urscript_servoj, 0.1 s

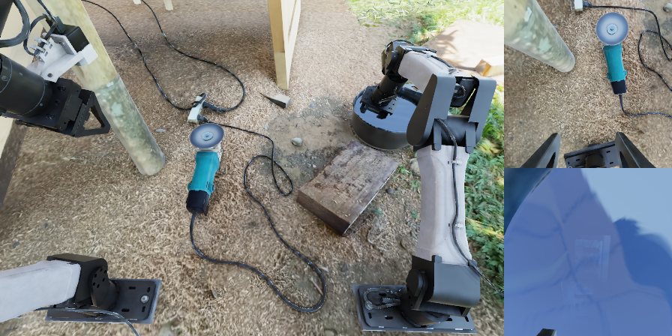R joints -7 152 139 -60 -1 21, 571 -374 50, 28 -2 -96, -45 -88 -12, 36. L joints -7 63 88 -88 4 7, 211 277 334, 44 -12 -89, -26 -97 0, 56. Camera -82 -4 600, 61 3 -79, 3 -100 -2
servoj([-0.1152, 2.6474, 2.4263, -1.0488, -0.0128, 0.3664]) # right
rq_move(154) # right
servoj([-0.1190, 1.1082, 1.5438, -1.5275, 0.0760, 0.1301]) # left
rq_move(101) # left

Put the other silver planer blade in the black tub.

servoj([-0.1232, 2.6722, 2.4738, -1.0171, 0.0010, 0.3816]) # right
rq_move(212) # right
rq_move(100) # left
